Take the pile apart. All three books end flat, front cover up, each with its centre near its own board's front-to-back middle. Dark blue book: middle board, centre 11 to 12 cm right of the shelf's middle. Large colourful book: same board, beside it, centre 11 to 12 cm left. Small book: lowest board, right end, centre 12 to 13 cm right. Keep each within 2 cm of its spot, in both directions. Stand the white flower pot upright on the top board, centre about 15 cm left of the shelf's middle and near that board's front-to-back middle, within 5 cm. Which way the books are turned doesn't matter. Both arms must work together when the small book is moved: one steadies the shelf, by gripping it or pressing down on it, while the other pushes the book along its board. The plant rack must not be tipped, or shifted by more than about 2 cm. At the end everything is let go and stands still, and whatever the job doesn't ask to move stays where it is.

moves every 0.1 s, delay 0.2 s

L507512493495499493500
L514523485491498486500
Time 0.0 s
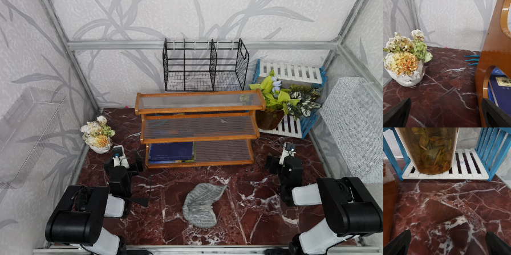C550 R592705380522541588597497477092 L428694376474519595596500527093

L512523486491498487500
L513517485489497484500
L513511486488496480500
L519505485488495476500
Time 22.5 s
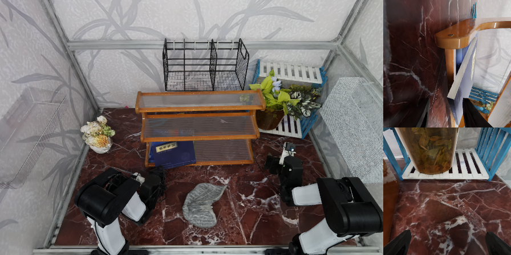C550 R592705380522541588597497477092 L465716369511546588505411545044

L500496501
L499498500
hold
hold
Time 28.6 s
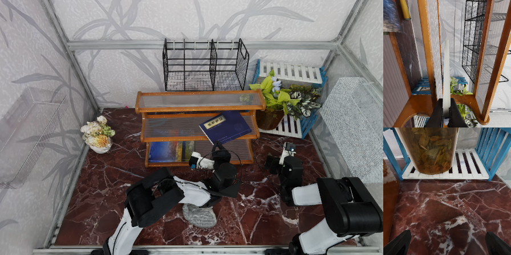C550 R592705380522541588597497477092 L522679380492505600501400505008

L507497514502499497492
L506497511502499498492
L505497509
L504496506
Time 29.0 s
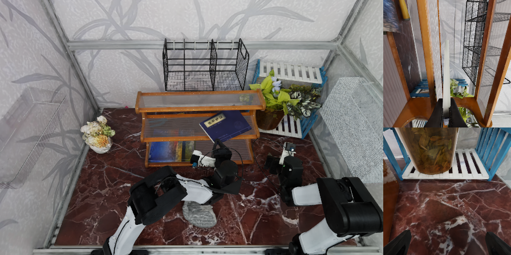C550 R592705380522541588597497477092 L523679383490505599501400505008

L504495506501500497492
L504495506502501497492
L504495506502501497492
L503496505501501497492
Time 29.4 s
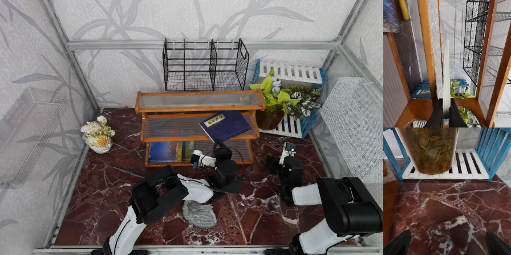C550 R592705380522541588597497477092 L523679383490505599502400505008

L502498503
L503498501
L503500500
L502501500
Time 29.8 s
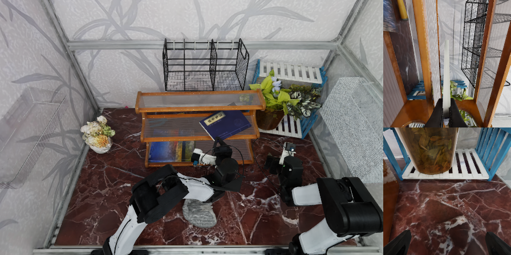C550 R592705380522541588597497477092 L523678384489504599500400504008

L502501500
hold
hold
hold
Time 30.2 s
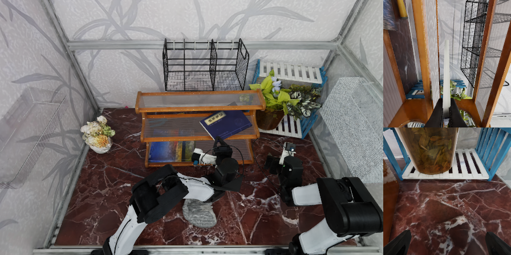C550 R592705380522541588597497477092 L524678384490504599498400504008

hold
hold
hold
hold
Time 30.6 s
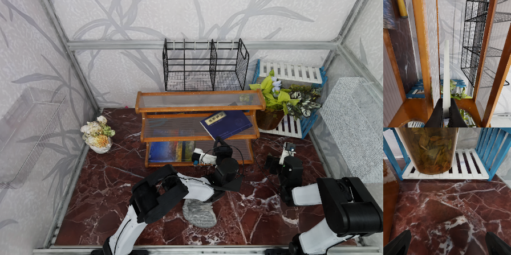C550 R592705380522541588597497477092 L524678384490504599499400504008

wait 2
L500504496502497500492
L500508492503494499492
L501513492503494500492
L501513492502495500492
